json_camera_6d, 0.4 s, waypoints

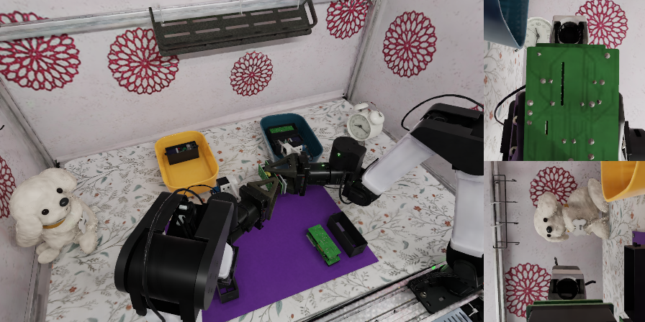R 69 33 704, -100 1 2, 2 74 68, 35. L 77 63 672, 67 -50 55, 0 -74 -68, 35. Camera 651, 0 -72 -69
{"right": {"position": [0.069, 0.033, 0.704], "rotation": [0.005, -0.675, 0.737, 0.022, 0.737, 0.675], "gripper": 0.035}, "left": {"position": [0.077, 0.063, 0.672], "rotation": [-0.743, -0.452, 0.494, -0.001, -0.737, -0.676], "gripper": 0.035}}

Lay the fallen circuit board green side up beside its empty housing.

{"right": {"position": [0.069, 0.031, 0.702], "rotation": [0.006, -0.689, 0.724, 0.013, 0.724, 0.689], "gripper": 0.068}, "left": {"position": [0.072, 0.063, 0.673], "rotation": [-0.756, -0.440, 0.485, -0.001, -0.740, -0.673], "gripper": 0.000}}
